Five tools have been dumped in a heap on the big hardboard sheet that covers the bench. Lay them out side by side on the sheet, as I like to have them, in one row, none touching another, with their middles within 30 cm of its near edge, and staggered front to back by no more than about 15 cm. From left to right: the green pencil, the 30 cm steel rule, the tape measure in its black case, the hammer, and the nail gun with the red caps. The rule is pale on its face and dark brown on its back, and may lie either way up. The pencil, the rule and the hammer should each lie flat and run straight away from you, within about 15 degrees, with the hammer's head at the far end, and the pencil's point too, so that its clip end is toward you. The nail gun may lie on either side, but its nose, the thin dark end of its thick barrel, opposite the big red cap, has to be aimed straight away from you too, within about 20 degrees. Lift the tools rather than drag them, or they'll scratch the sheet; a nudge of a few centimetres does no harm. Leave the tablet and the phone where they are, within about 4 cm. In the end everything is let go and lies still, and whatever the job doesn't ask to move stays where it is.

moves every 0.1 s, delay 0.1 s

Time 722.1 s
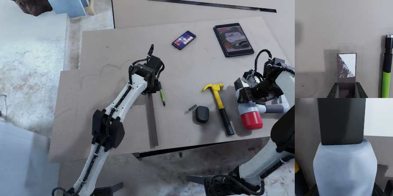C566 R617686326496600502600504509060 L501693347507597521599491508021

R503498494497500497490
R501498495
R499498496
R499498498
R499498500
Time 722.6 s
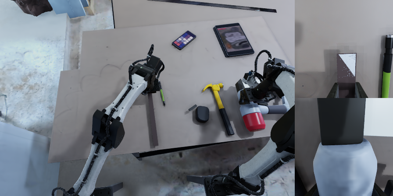C566 R618686324499600499600501509060 L501693347507597521599491508021

R499498501
R499498501
R500498501
R500498501
R500498501
R500498501
R500498501
R500498501
R500501501 L501501499
R501503501 L501503499
R501508501 L501507500
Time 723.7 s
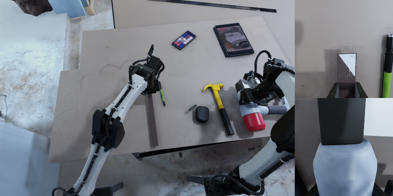C566 R618686324499600499600501509060 L500695346505598519599493509021

R500513501 L503508503
R500515501 L505504506503500498490
R500516501 L506499508504500497490
R501513503 L506497508504500497490
R501511505 L506497508504500497490
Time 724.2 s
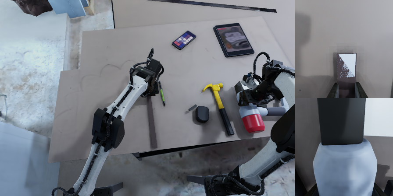C566 R617688323498600497600502509060 L499698345504598518599494509021

R502510505502500500518 L506497508504500497519
R501510504502500500518 L506497508504500497519
R500510503501500500516 L505497508504500497516
R491513502501499506500 L502498504
R491515501500500506500 L502498503
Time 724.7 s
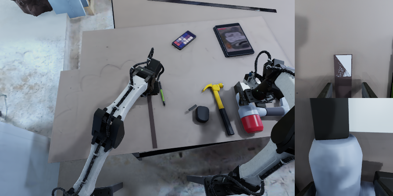C566 R620686324504600499600496509076 L500698346506598520599492508039

R491514501500500506500 L502498503
R491513501500500506500 L502498502
R492511499499500506500 L501498501
R493510497498500505500
R493509496497499504500 L499499498
